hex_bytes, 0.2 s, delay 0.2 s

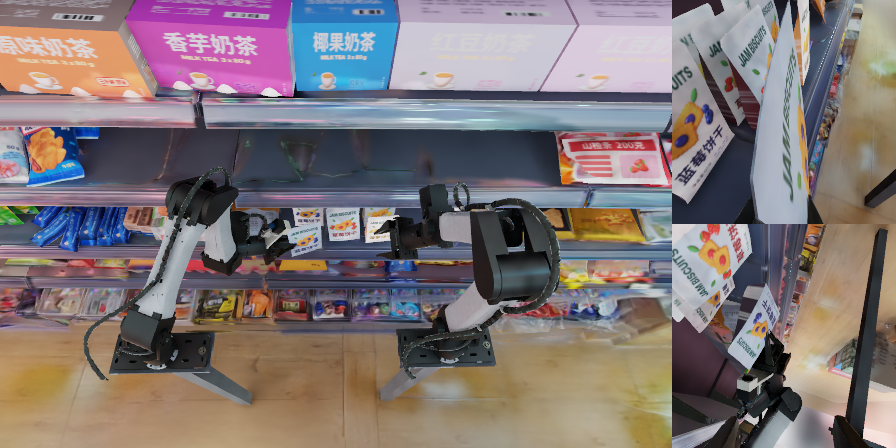R 127 870 438, -66 73 18, 9 32 -94, 54. L -107 1013 514, 88 37 30, 31 2 -95, 24. Camera 1111, 2 87 49, 100 -2 0

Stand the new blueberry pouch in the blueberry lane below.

8008008008008008006BB7F680A7FA800800800DA0
